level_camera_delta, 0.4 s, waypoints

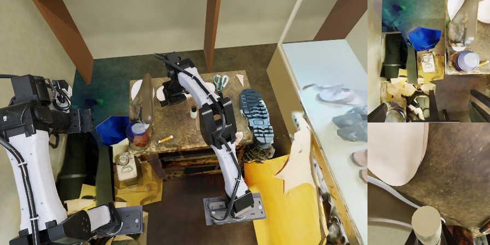R -83 805 544, -33 94 7, 49 24 -84, 25. L -346 588 320, -4 89 45, 100 -1 9, 92. Camera 896, -2 88 48, 100 2 0

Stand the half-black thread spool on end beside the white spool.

R522433496552452492495 L500500500
